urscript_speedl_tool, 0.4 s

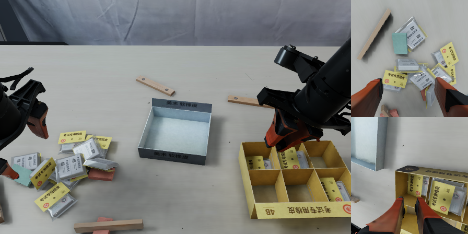R 165 387 333, -43 90 -1, 91 43 1, 18. L -241 375 304, 2 98 17, 36 -17 92, 69. Camera 476, -1 71 71, 100 1 0

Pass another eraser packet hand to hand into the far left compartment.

speedl(in_tool([0.000, 0.000, 0.000, 0.00, 0.00, 0.00]), a=5) # right
rq_move(209) # right
speedl(in_tool([-0.082, -0.044, 0.039, 0.16, -0.10, 0.47]), a=5) # left
rq_move(77) # left
